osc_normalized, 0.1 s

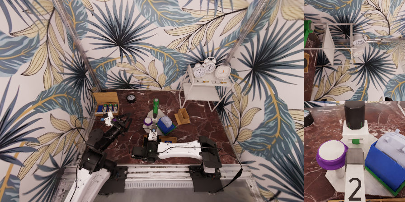R 199 39 171, 89 -8 -46, -11 -99 -4, 20. L 214 171 349, 78 -62 0, -1 0 100, 56. Camera -94 68 887, 62 -3 -79, -1 -100 3

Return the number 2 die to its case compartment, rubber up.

[-0.054, 0.036, 0.057, 0.150, 0.011, 0.028, 0.89, 0.000, 0.000, 0.000, 0.000, 0.000, 0.000, -0.25]
